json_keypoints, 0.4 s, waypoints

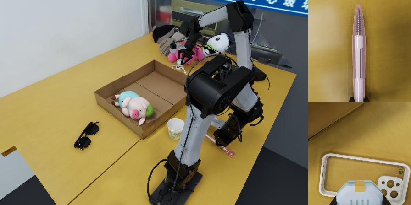R 404 -328 78, 21 30 -93, 82 -58 0, 44. L -40 48 16, 20 -3 -98, -20 -98 -1, 10. Camera -134 586 651, 48 -58 -66, -77 -64 1
{"right": {"points": [379.2, -364.7, 189.4, 378.1, -309.9, 78.0, 430.4, -346.9, 77.7]}, "left": {"points": [-63.7, 50.9, 133.3, -42.8, 32.8, 15.6, -36.8, 62.4, 16.0]}}

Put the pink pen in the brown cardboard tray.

{"right": {"points": [379.1, -365.0, 189.2, 380.4, -312.2, 77.8, 427.2, -344.6, 77.5]}, "left": {"points": [-37.2, 43.7, 213.4, -15.8, 29.5, 95.6, -11.0, 52.4, 96.0]}}
